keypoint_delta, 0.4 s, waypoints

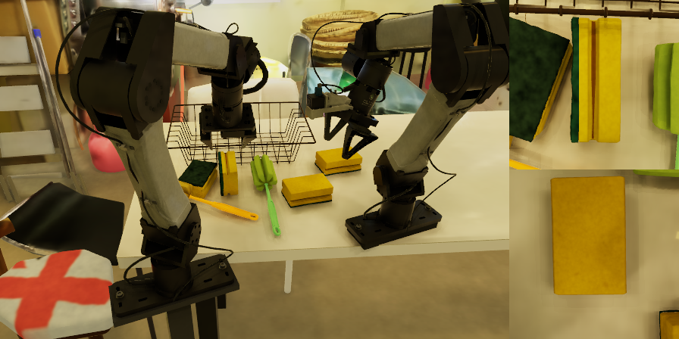R 185 429 796, -38 92 -13, -25 3 97, 92. L -57 416 773, -5 91 40, 99 0 13, 65. Camera 557, 0 53 85, 100 0 0

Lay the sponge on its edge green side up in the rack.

R491517497497498499493497498 L499503501492502500502500500
